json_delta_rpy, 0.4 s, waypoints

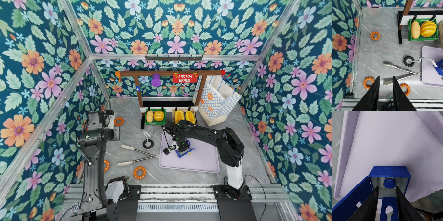R 238 -30 60, -1 -9 -100, 87 48 -5, 38. L 239 340 256, 57 1 -82, 1 -100 0, 26. Camera -127 72 901, 63 -1 -78, 0 -100 1

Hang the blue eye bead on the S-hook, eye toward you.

{"right": {"position": {"x": 3.6, "y": 1.2, "z": -19.1}, "rotation": {"roll": 0.3, "pitch": -0.3, "yaw": 0.1}, "grip": 0.40}, "left": {"position": {"x": 0.0, "y": -0.1, "z": 0.0}, "rotation": {"roll": 0.0, "pitch": 0.0, "yaw": -0.1}}}
